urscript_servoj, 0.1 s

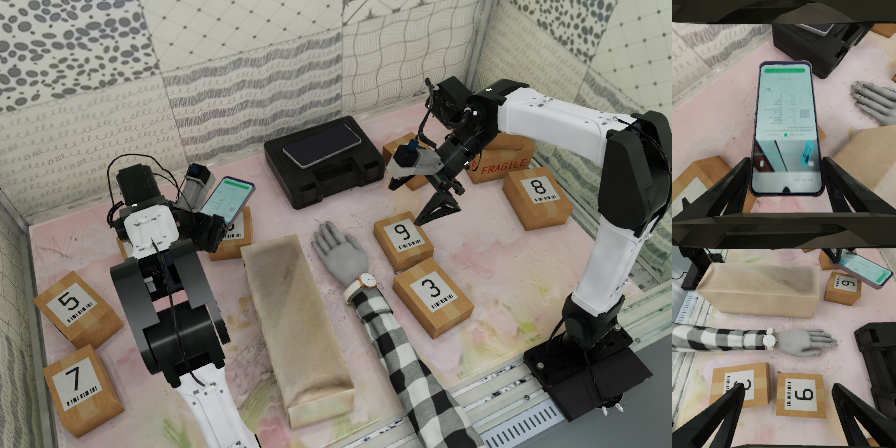R joints 13 98 82 -61 -44 -72, 320 -115 188, -1 71 -71, 100 -1 -1, 91. L joints 1 114 85 -29 30 39, 488 227 113, 45 -50 -74, -73 -69 2, 74. Camera -186 270 909, 56 -27 -78, -43 -90 0
servoj([0.2258, 1.7052, 1.4261, -1.0667, -0.7595, -1.2582]) # right
rq_move(2) # right
servoj([0.0155, 1.9820, 1.4793, -0.5073, 0.5208, 0.6741]) # left
rq_move(49) # left

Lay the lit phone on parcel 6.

rq_move(0) # right
servoj([0.0164, 1.9999, 1.4483, -0.4583, 0.5172, 0.6703]) # left
rq_move(161) # left
